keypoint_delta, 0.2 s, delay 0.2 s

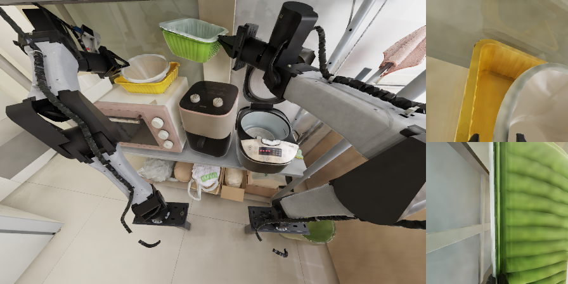R 23 74 465, -78 -19 60, -20 98 6, 4. L -374 165 563, 32 37 87, 87 -47 -13, 28. Camera 557, -2 76 65, 100 3 0

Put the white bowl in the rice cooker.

R500500500499504500501496500 L503500501498505500497504499
